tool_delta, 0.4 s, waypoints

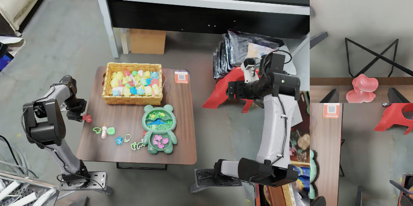R 353 619 410, -1 88 48, 100 1 1, 92. L -373 902 435, 0 100 -1, 5 1 100, 61. Camera 933, 2 87 50, 100 -2 0

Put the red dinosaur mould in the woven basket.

R500500500500500500501 L499503522499499500501
